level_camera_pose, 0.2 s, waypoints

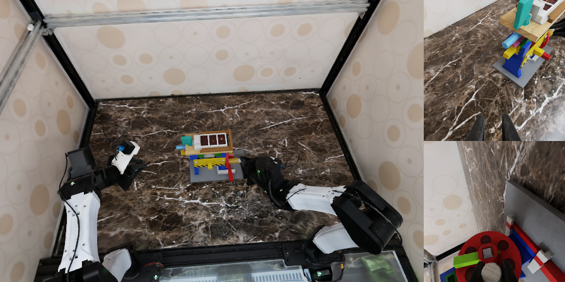R 119 836 449, -41 47 78, 2 86 -51, 15. L -233 726 376, 59 53 61, 72 0 -69, 19. Camera 927, 0 84 54, 100 0 0
R530709362459547578502586449015 L442681344559553561572500431019

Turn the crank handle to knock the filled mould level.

R527702365455541579498589454013 L442682344559553561572500431019
